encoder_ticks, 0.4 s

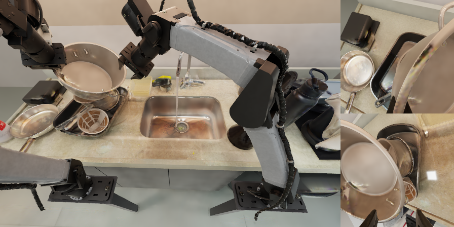R joints 52 129 136 -54 -13 72, 334 171 426, 23 67 -70, -17 -69 -71, 47. L joints 9 78 85 -62 -15 -5, 324 406 453, 50 34 -80, 37 -91 -16, 7. Camera -85 -5 718, 62 4 -78, 4 -100 -2
2635,3514,3599,1435,1895,2867,47,2152,2937,3014,1338,1877,1988,7

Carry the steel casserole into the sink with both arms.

2653,3590,3595,1512,1893,2847,46,2152,2939,3014,1338,1877,1988,0
